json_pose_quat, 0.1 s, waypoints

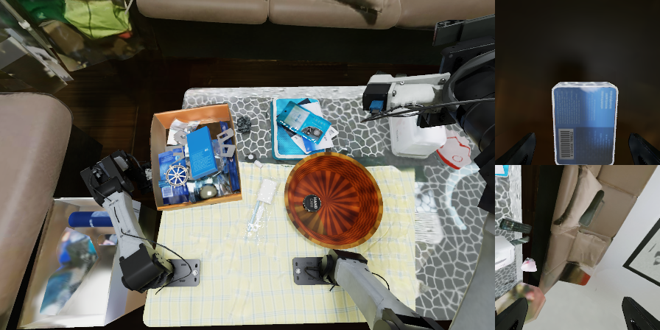R 314 -283 466, 90 -16 -41, 44 29 85, 92. L 375 438 -354, 7 -26 -96, -96 -29 1, 91. Camera 54 1 736, 34 -1 -94, -1 -100 1
{"right": {"position": [0.314, -0.283, 0.466], "rotation": [0.472, 0.532, 0.650, 0.266], "gripper": 0.092}, "left": {"position": [0.375, 0.438, -0.354], "rotation": [0.084, 0.797, -0.589, 0.106], "gripper": 0.091}}

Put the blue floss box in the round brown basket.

{"right": {"position": [0.314, -0.284, 0.466], "rotation": [0.473, 0.532, 0.649, 0.268]}, "left": {"position": [0.376, 0.425, -0.365], "rotation": [0.094, 0.795, -0.587, 0.121], "gripper": 0.092}}
